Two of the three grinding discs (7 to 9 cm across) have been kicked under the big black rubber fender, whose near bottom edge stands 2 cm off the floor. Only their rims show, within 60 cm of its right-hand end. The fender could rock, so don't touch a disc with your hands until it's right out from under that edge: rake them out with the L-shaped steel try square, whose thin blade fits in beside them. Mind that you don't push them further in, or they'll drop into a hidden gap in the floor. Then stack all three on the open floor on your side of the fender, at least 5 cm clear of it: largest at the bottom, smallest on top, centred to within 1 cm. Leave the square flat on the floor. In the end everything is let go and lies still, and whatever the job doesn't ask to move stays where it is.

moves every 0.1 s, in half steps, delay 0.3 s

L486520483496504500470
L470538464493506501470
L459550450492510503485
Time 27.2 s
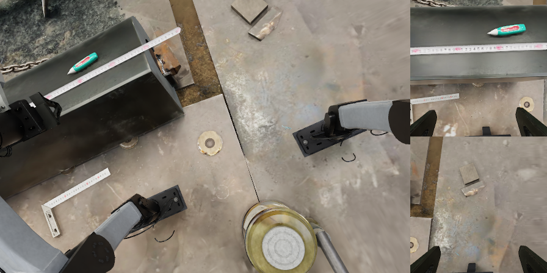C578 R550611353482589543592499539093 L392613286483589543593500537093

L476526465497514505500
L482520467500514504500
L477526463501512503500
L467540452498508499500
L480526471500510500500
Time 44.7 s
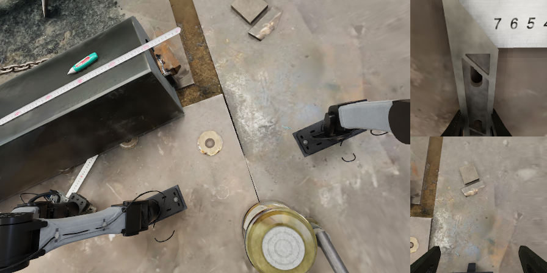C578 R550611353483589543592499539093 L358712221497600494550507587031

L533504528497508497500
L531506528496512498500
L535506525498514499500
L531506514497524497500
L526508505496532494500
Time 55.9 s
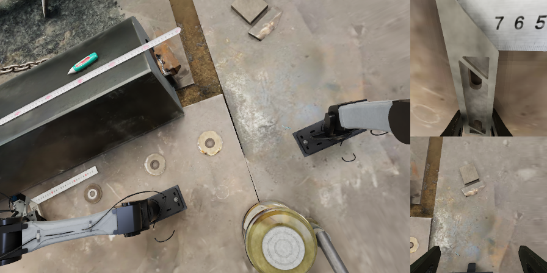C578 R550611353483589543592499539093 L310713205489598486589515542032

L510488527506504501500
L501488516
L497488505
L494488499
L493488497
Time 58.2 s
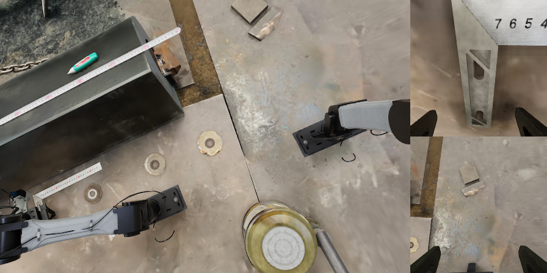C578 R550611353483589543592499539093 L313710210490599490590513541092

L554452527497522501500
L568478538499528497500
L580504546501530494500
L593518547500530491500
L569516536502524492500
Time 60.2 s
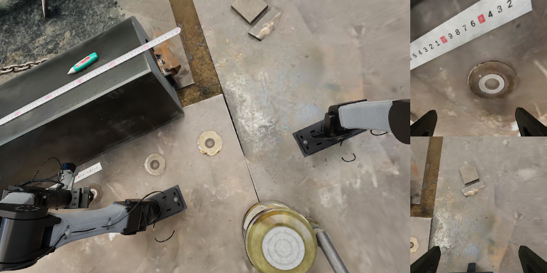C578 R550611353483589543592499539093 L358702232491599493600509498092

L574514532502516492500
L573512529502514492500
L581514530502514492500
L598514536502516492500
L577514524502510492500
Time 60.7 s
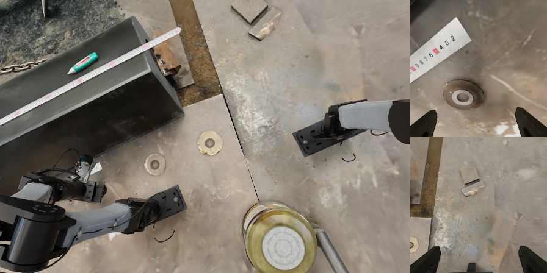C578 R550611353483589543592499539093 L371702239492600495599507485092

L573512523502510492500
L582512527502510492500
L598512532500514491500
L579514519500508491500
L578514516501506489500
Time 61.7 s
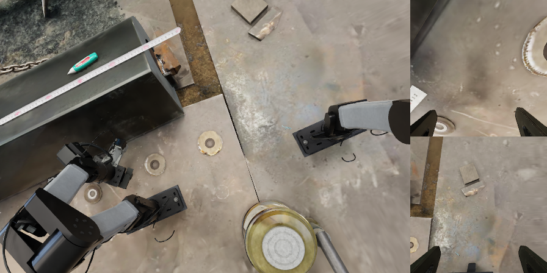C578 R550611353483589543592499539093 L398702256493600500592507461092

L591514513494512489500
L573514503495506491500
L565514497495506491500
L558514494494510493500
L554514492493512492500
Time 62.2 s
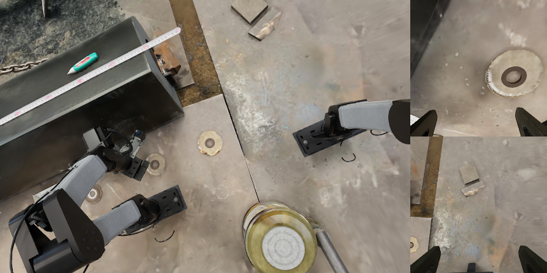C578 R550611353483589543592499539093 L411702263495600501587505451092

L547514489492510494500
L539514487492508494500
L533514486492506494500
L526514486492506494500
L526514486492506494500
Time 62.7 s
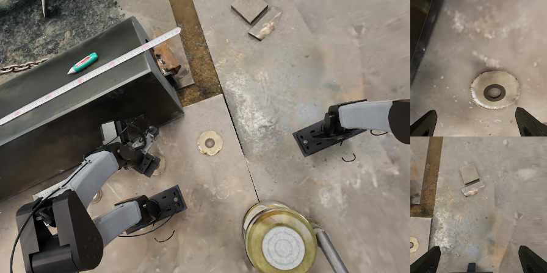C578 R550611353483589543592499539093 L420702266497600502583504444092

L522512486491506496500
L521512488491506496500
L519512491493506497500
L517510492493504497500
L513508491493502497500
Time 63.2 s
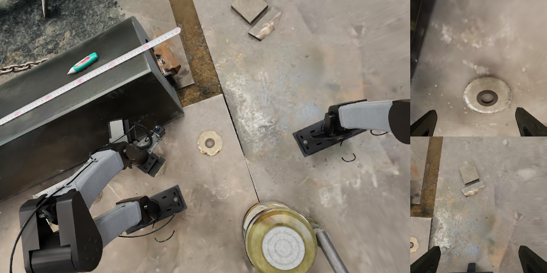C578 R550611353483589543592499539093 L423702266498600502580503440092

L509508491495502497500
L507510490495502497500
L507510490495502497500
L508510488493502497500
L507508490495502497500
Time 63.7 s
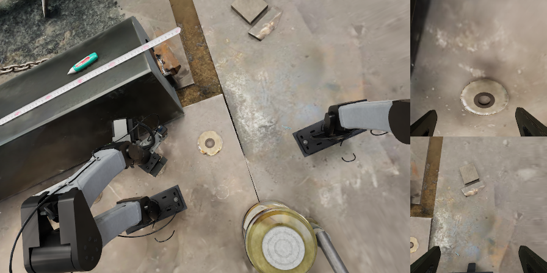C578 R550611353483589543592499539093 L424702267498600501579503439092

L505504494
L502502496
L500502496
L500502496
L500502496
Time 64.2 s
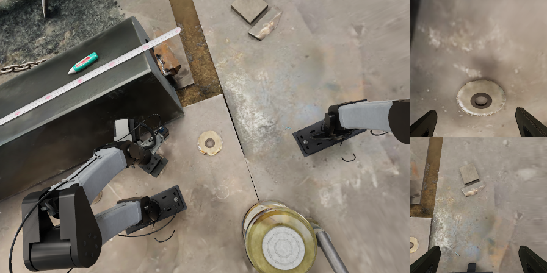C578 R550611353483589543592499539093 L425703266499600499579500439092

L500502496
L500502496
L500502496
L500502496
L500502496
L500502496
L500502496
L500502496
L500502496
L500502496
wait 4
L500514513507500499500
L500528524515498500500
L501538518513498501500
L504540502
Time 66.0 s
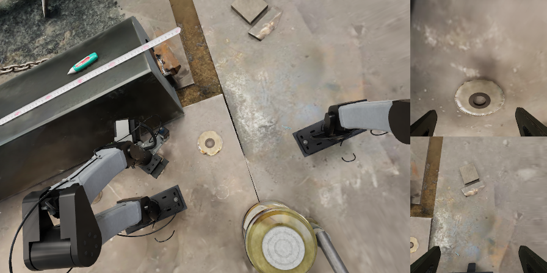C578 R550611353483589543592499539093 L425704265499600499579500438092

L502530490496498498500
L504520486494498499500
L503512488494498499500
L502510490494498499500
L502510490494500499500
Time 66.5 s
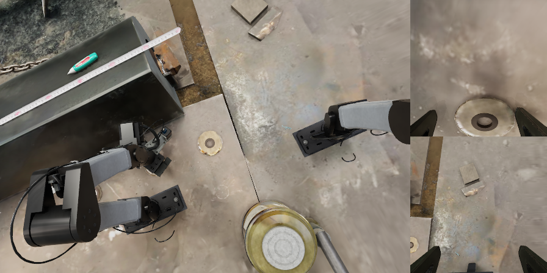C578 R550611353483589543592499539093 L425711267499600504579503438092

L502510490494500499500
L498508490
L493504490
L491502491502502501500
L490502489
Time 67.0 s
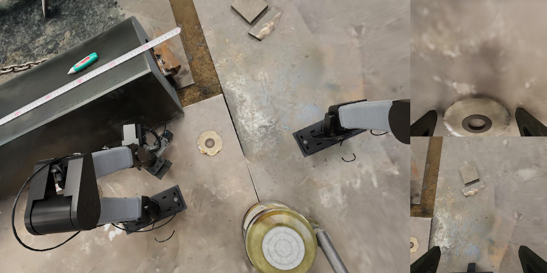C578 R550611353483589543592499539093 L426713263500600497579499438092

L485502484500500500500
L482502481499498502500
L484502482
L488502483498496504500
L491502487497494503500
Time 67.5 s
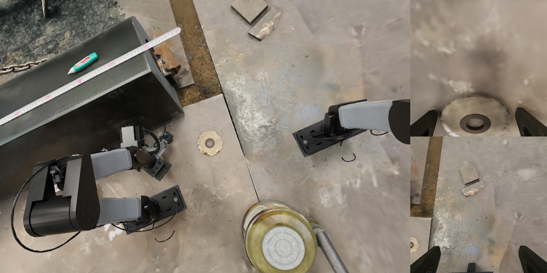C578 R550611353483589543592499539093 L425713262501600499577499437092

L491502487496494505500
L491502487496496505500
L491502487496496505500
L490502489497496503500
L492502490498496504500
L492502490498496504460
L492502488496496505460
L492502490496496505460
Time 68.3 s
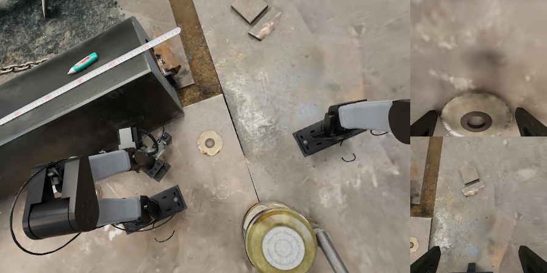C578 R550611353483589543592499539093 L425713262502600500577499437092

L493502490497496503460
L494502493498496504460
L494502493
L493502490
L493502490
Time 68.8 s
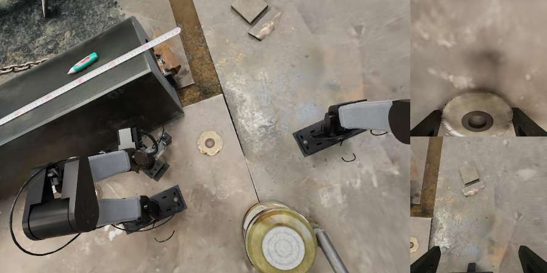C578 R550611353483589543592499539093 L425713262502600500577499437082

L493502490
L493502490
L493502490
L493502490497496503490
L494502489497496503490
L495486491497492503490
L495468491497488503490
L518448513503486503490
L539436549514484504490
L561452568516486503490
L573468580517486501490
L578480571513486500490
L582484557510486498490
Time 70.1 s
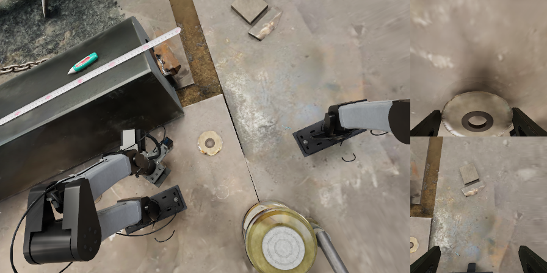C578 R550611353483589543592499539093 L430707258500600493580496440082

L587486555508490497490
L587484555508492497490
L592482553508494497490
L594478550509494495490
L590478548509494495490
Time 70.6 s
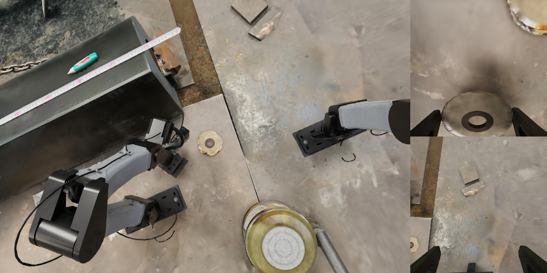C578 R550611353483589543592499539093 L445706265499600495580498440082

L569480541509494495490
L563484535507498494490
L558484531506500496490
L559484534507504494490
L556484532507504494490
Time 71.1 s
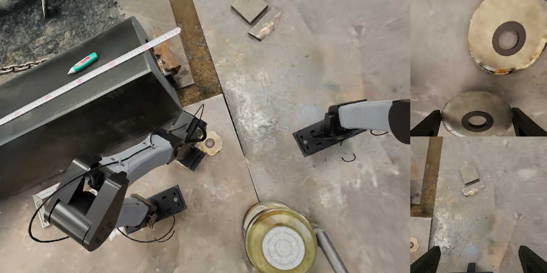C578 R550611353483589543592499539093 L457704269498600496581499441082

L550484530507504494490
L547484528507504494490
L545484527507502494490
L545484527507502494490
L545484527507504494490
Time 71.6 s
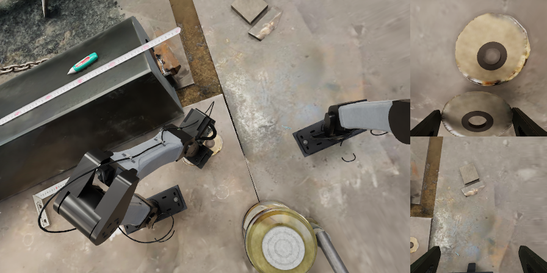C578 R550611353483589543592499539093 L463704271498600496579499439082

L541484525507504494490
L536486523505504494490
L532486521504502495490
L530486520504502495490
L529486522507502494490
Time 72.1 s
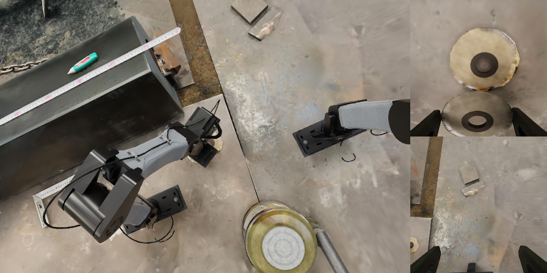C578 R550611353483589543592499539093 L466704272498600497578499438082

L529486522507502494490
L528486520507502494490
L523490517504502495490
L514494508
L507498503
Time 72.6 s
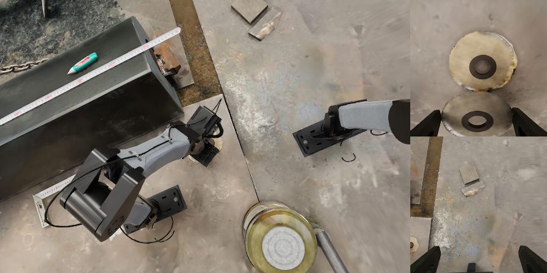C578 R550611353483589543592499539093 L467703273498600497578499438082

hold
hold
hold
L515508516
L529514529
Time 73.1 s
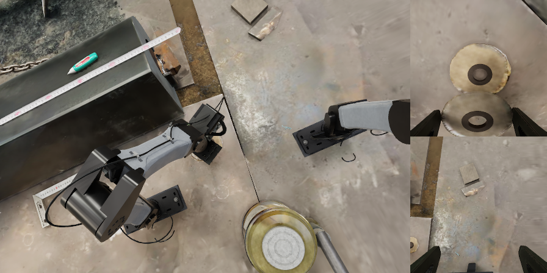C578 R550611353483589543592499539093 L469702275500600499578500437082

L526512525
L523518522
L518522517
L518526517
L514520513
L511518509
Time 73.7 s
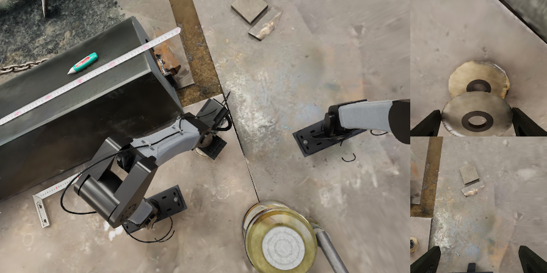C578 R550611353483589543592499539093 L473705279499600498578500437082

L508518506
L505518503
L502514501
L502514501
L502516501
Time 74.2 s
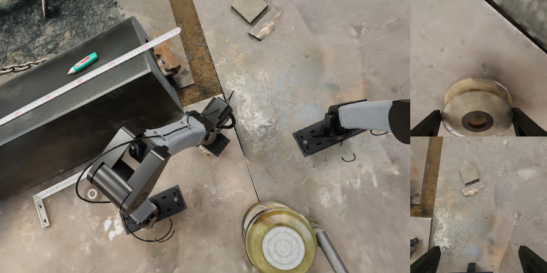C578 R550611353483589543592499539093 L475710281499600498578500437082

L501516498
L499510497
L499506497
L499504497
L499504497
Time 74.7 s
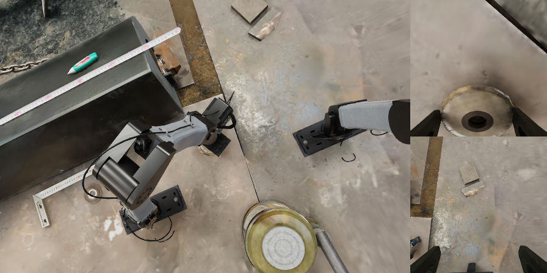C578 R550611353483589543592499539093 L476712282499600498578500437082

L499504497
L498504495
L496504494
L496504494
L494504493
L494504493
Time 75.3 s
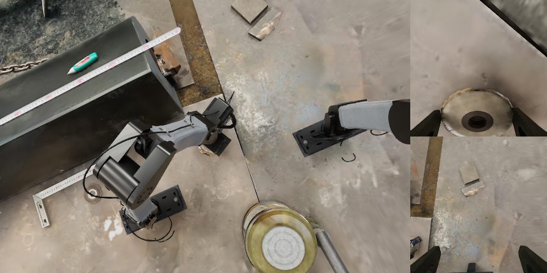C578 R550611353483589543592499539093 L476712282500600499578499437082

L494502493
L495502496
hold
hold
hold
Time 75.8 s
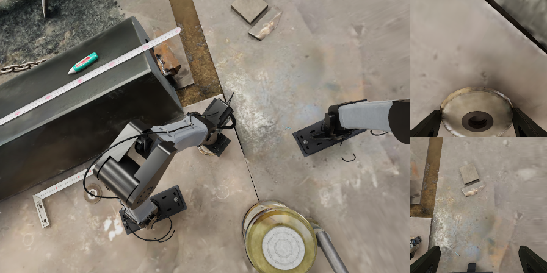C578 R550611353483589543592499539093 L476713281500600498578499437082

L498500499501500498514
L498500499501500498511
L498500499500500500510
hold
hold
hold
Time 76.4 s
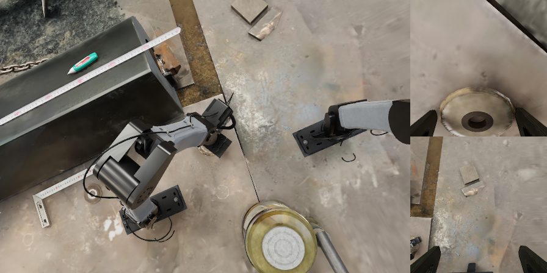C578 R550611353483589543592499539093 L476713281500600499578499437092

L508484510506500496500
L514470517510500493500
L519456526513500491500
L524444533517500486500
L494446517514498489500
L460452495510496493500
L442462482503494497500
L430474479503494499500
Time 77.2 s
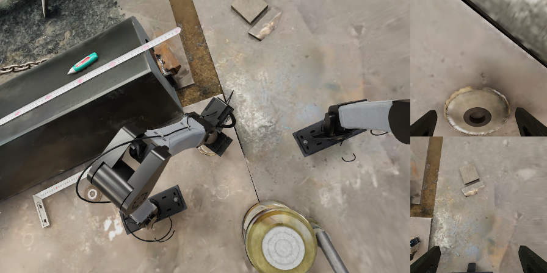C578 R550611353483589543592499539093 L478708284504600504578499437092

L428484480
L423490476503496499500
L448490489
L450492490505500498500
L442492487505502498500
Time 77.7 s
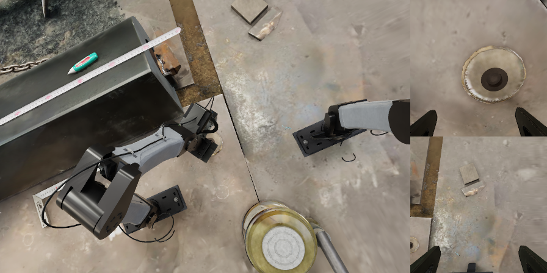C578 R550611353483589543592499539093 L462704276503600502581499442092

L426494479
L446494488505502498500
L446494488507504499500
L440494486505504498500
L426494479504504500500
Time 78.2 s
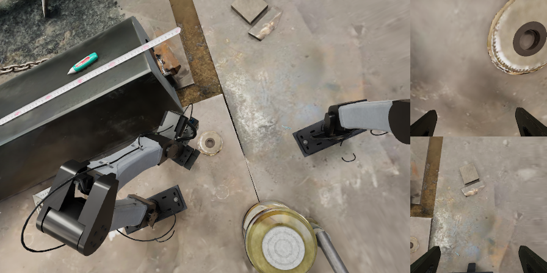C578 R550611353483589543592499539093 L450704271503600501583498444092

L447494487504508500500
L445496481504510500500
L436496477504508502500
L423496471502508501500
L443496480504510502500
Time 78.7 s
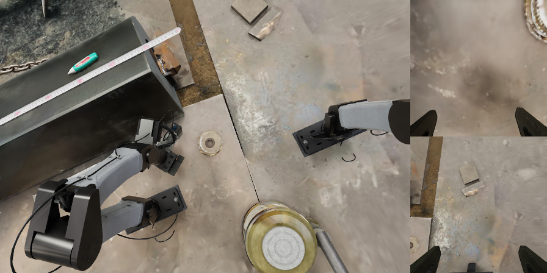C578 R550611353483589543592499539093 L437704266503600502584498446092

L444496479504512502500
L437496475502510501500
L425496472502508501500
L444496479502510501500
L445496477502512501500
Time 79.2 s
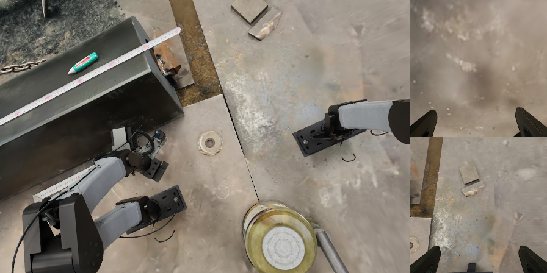C578 R550611353483589543592499539093 L422704260502600501586499449092

L435496474501508503500
L423496471501504503500
L438496481501508503500
L432492486503508503500
L419490485504504506500
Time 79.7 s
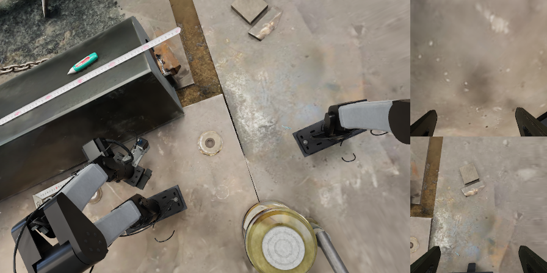C578 R550611353483589543592499539093 L409705253503600500588497453092

L408490480502500505500
L425490485502504505500
L423492485502504505500
L418492478499502506500
L408492471499498506500
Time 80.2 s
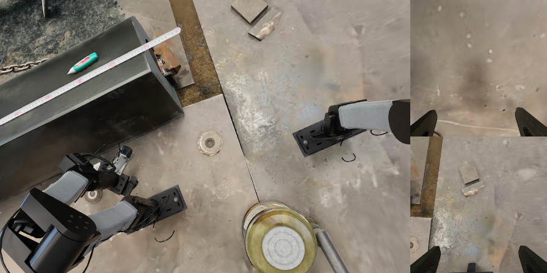C578 R550611353483589543592499539093 L397705247503600500590497457092

L424490478499500506500
L424492474497500505500
L419492470497500505500
L408492465497498507500
L425492472497500507500
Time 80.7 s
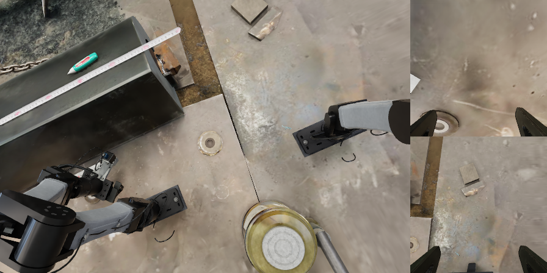C578 R550611353483589543592499539093 L384704242503600500592497460092

L433492474497498505500
L441494475497498503500
L440494477496496505500
L447494480497496505500
L456494482497496505500
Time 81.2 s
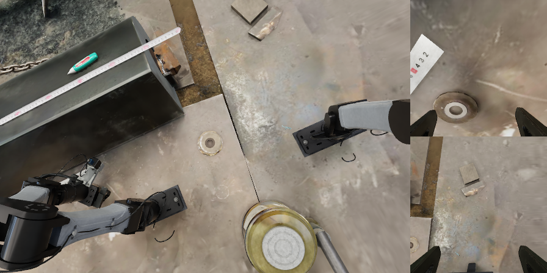C578 R550611353483589543592499539093 L372704237502600500593498464092

L460494482496498505500
L464494483
L464494483496498505500
L465494484
L465494484497496503500
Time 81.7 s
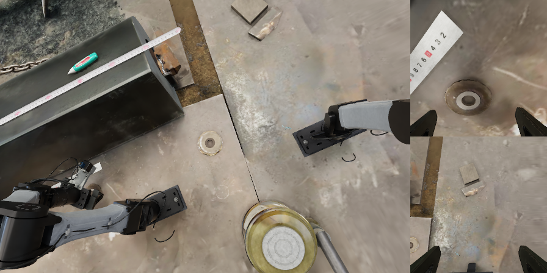C578 R550611353483589543592499539093 L366704235502600500594498466092

L469494486
L474494486
L479494488
L481494489
L480494491
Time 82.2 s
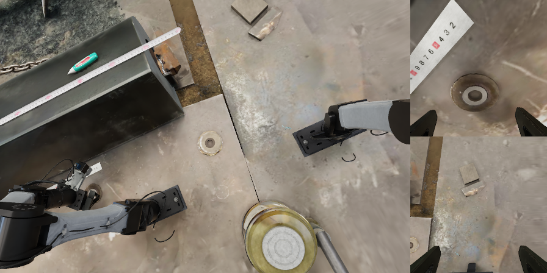C578 R550611353483589543592499539093 L363704234502600499594498467092

L480494491
L484496492
L492498494
hold
hold
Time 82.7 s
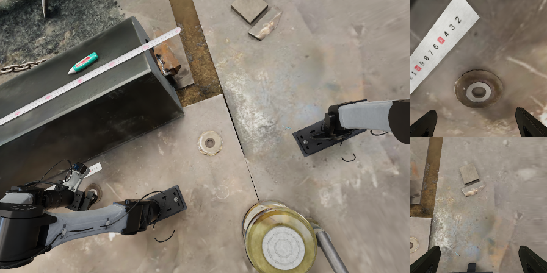C578 R550611353483589543592499539093 L361704233501600499595499468092

hold
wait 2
L497516501502500505500
L495530502502500510500
L502534501501500507500
L527538499
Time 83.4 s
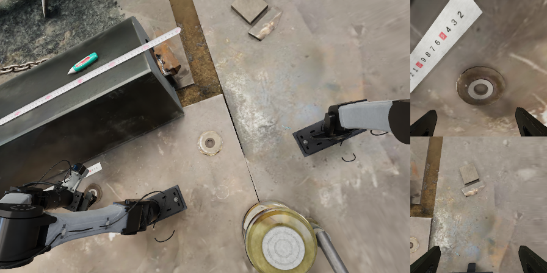C578 R550611353483589543592499539093 L360704233499600498595500467092

L529536498501500494500
L527532499501500494500
L529528498500500491500
L529524498500500491500
L528518497499500493500
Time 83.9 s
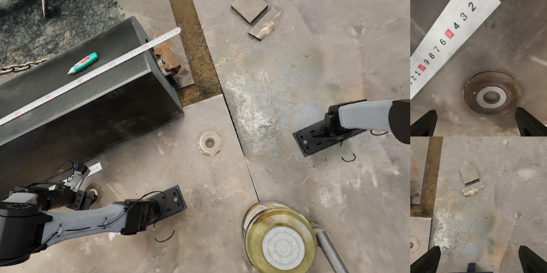C578 R550611353483589543592499539093 L358709233495600499594505468092

L528518497499500493500
L529520498500500491500
L529520498500500491500
L525514498501500494500
L521510498
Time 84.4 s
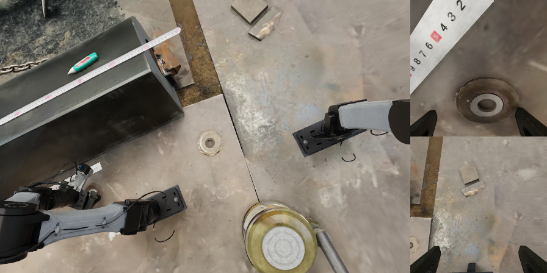C578 R550611353483589543592499539093 L359712233498600498595501468092

L520508500
L520508500
L520508500
L517506501
L510504502
L508502502
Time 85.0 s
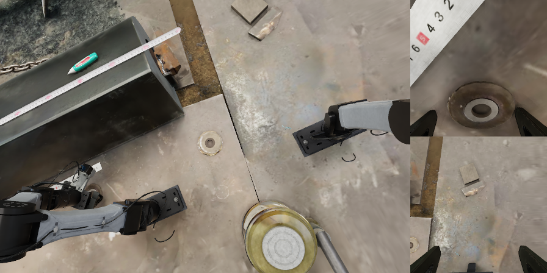C578 R550611353483589543592499539093 L361713232500600498595499468092

L508502502
L508502502501500498460
L508502502501500498460
L505502503500500500460
L505502503501500498460
L506502501501500498460
